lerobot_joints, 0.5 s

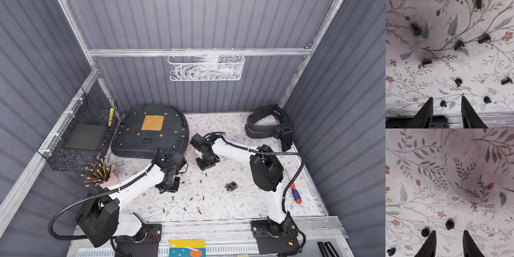R joints 45 121 94 -61 -1 21, 288 -10 44, 2 5 -100, 41 -91 -4, 33. L joints -40 79 52 -63 -3 -30, 171 174 75, 5 4 -100, -17 -98 -5, 33. Camera -126 63 881, 64 -1 -77, -3 -100 -1
{"right_j1.pos": 44.9, "right_j2.pos": 120.6, "right_j3.pos": 94.0, "right_j4.pos": -61.0, "right_j5.pos": -0.8, "right_j6.pos": 21.2, "right_grip.pos": 36, "left_j1.pos": -39.6, "left_j2.pos": 78.6, "left_j3.pos": 51.9, "left_j4.pos": -62.7, "left_j5.pos": -2.6, "left_j6.pos": -29.6, "left_grip.pos": 37}

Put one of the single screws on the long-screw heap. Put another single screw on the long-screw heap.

{"right_j1.pos": 46.5, "right_j2.pos": 118.5, "right_j3.pos": 91.9, "right_j4.pos": -63.5, "right_j5.pos": 0.0, "right_j6.pos": 26.4, "right_grip.pos": 37, "left_j1.pos": -44.0, "left_j2.pos": 78.8, "left_j3.pos": 47.5, "left_j4.pos": -59.8, "left_j5.pos": 0.6, "left_j6.pos": -34.3, "left_grip.pos": 37}
